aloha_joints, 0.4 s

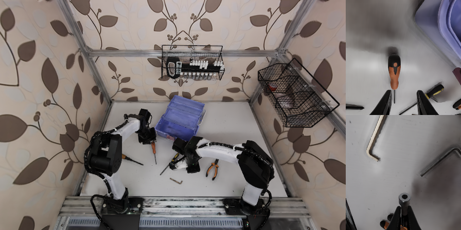R joints 56 105 71 -59 1 -42, 175 -46 58, -2 -4 -100, 99 13 -3, 8. L joints -14 104 72 -51 15 -29, 333 178 76, 6 -29 -96, 24 -93 29, 34. Camera -127 45 885, 64 1 -77, 1 -100 -1
[-0.248, 1.810, 1.252, -0.891, 0.261, -0.507, 0.37, 0.972, 1.833, 1.239, -1.027, 0.011, -0.735, 0.09]

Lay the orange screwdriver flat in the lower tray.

[-0.236, 1.879, 1.219, -0.807, 0.269, -0.446, 0.38, 0.866, 1.835, 1.390, -1.083, 0.085, -0.804, 0.01]
